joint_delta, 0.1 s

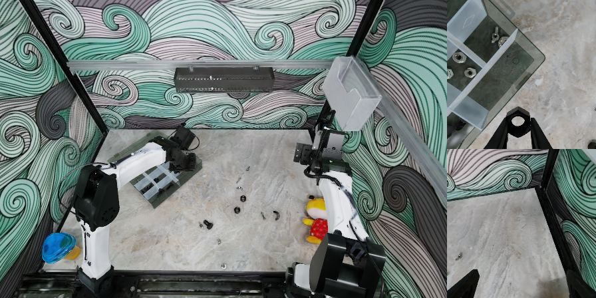R joints -14 78 66 -27 -3 -2, 400 -400 245, 76 -15 -64, -20 -98 0, 92. L joints -29 119 98 -48 -3 -31, 426 74 107, 34 -14 -93, 1 -99 15, 23. Camera -109 -85 866, 64 1 -76, 1 -100 -1

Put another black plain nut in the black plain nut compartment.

L547447441510481402477
